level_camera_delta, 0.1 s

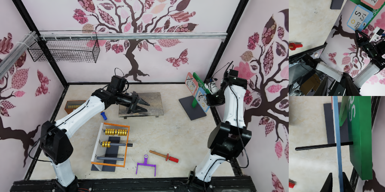R 370 663 502, -5 95 32, 97 -2 23, 16. L 10 615 440, 91 42 -7, 39 -77 51, 29. Camera 889, 0 77 64, 100 0 0

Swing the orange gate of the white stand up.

R498474490501499500501 L454513507516499514501
